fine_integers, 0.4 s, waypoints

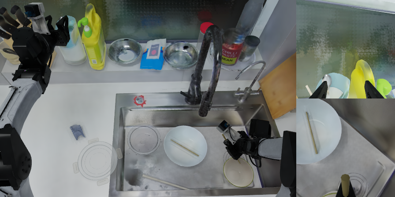R 369 -330 -56, 45 28 -85, 66 -75 10, 4. L 644 304 357, 99 -15 6, -16 -98 9, 58. Camera -1 0 858, 54 0 -84, 0 -100 0
36897,-32950,-5588,-27217,-10735,-8330,383,64355,30379,35731,20355,-617,21519,5756

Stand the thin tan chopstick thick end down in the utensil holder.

37454,-25036,3511,-21910,-16321,-14772,0,52076,24020,36305,20469,-501,15062,5310
